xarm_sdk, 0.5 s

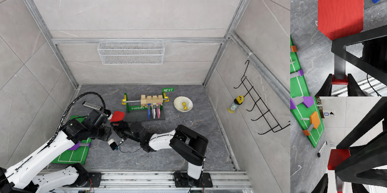R 246 142 175, 44 89 -12, 5 11 99, 39. L 198 163 186, 37 -23 -90, -33 -94 10, 25. Camera -128 -44 890, 64 0 -77, 0 -100 0
right.set_servo_cartesian([245.7, 142.0, 175.2, 97.1, 0.4, 153.8])
right.set_gripper_position(355)
left.set_servo_cartesian([197.6, 163.1, 186.2, 173.5, -25.2, -16.5])
left.set_gripper_position(228)

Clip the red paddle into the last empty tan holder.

right.set_servo_cartesian([247.2, 138.3, 174.7, 97.1, -0.9, 152.8])
right.set_gripper_position(0)
left.set_servo_cartesian([197.6, 163.2, 186.2, 173.5, -25.1, -16.5])
left.set_gripper_position(0)
